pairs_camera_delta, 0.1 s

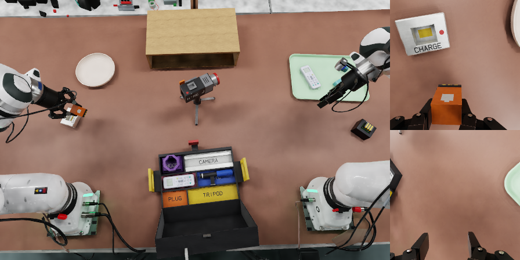R 535 -115 982, -49 53 69, 54 -44 72, 56. L -511 -87 999, 36 26 89, 42 -90 9, 39. Camera 1048, 0 -33 -94

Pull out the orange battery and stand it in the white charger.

R: position x=+39 y=+16 z=-9 rotation rx=+4.7 ry=+3.4 rz=-3.2 grip=-1 | L: position x=-37 y=-6 z=+11 rotation rx=-4.1 ry=-7.5 rz=-2.4 grip=-39
